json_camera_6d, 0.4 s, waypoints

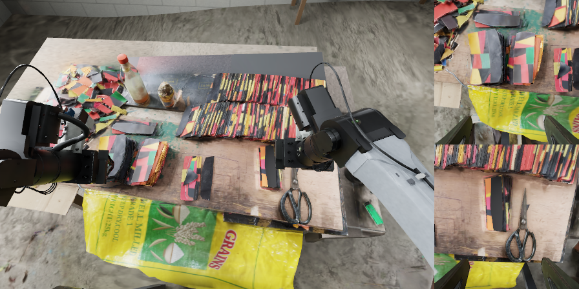R 198 37 563, 4 21 98, 100 4 -5, 79. L -285 46 514, 2 6 100, 100 5 -2, 80. Camera 700, 0 -50 -87
{"right": {"position": [0.198, 0.037, 0.563], "rotation": [0.051, -0.976, 0.212, 0.998, 0.041, -0.049], "gripper": 0.079}, "left": {"position": [-0.285, 0.046, 0.514], "rotation": [0.054, -0.997, 0.057, 0.998, 0.053, -0.022], "gripper": 0.080}}

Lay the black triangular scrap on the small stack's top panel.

{"right": {"position": [0.198, 0.034, 0.549], "rotation": [0.055, -0.981, 0.185, 0.998, 0.051, -0.029], "gripper": 0.080}, "left": {"position": [-0.285, 0.046, 0.514], "rotation": [0.054, -0.997, 0.056, 0.998, 0.053, -0.022], "gripper": 0.080}}
